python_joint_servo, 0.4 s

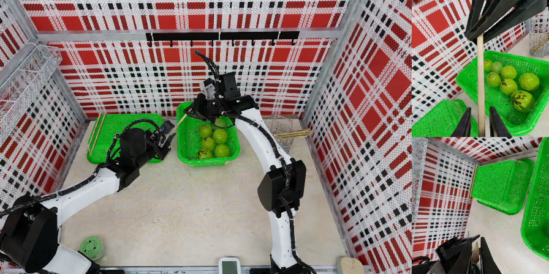R joints 22 120 126 -43 -39 40, 474 -4 321, 34 82 -47, 22 -55 -81, 8. L joints -29 88 59 16 2 24, 425 60 262, 83 -50 -25, -56 -73 -39, 20. Camera -125 -70 903, 64 0 -77, -1 -100 -1
right.servo_j([0.378, 2.095, 2.196, -0.755, -0.687, 0.695])
right.gripper.move(0.008)
left.servo_j([-0.514, 1.535, 1.021, 0.274, 0.031, 0.427])
left.gripper.move(0.020)

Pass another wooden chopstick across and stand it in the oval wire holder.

right.servo_j([0.332, 2.052, 2.196, -0.802, -0.637, 0.614])
right.gripper.move(0.000)
left.servo_j([-0.454, 1.430, 1.038, 0.088, 0.036, 0.376])
